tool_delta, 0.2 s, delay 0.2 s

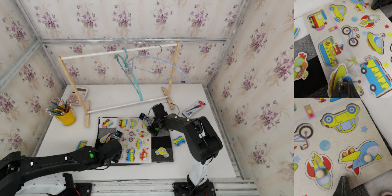R 15 848 466, -47 85 24, 44 -1 90, 0. L -154 805 328, 24 76 60, 90 5 -43, 12. Camera 875, 0 76 65, 100 -1 0

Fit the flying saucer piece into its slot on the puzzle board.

R488496505502495501500 L548547528520501469488
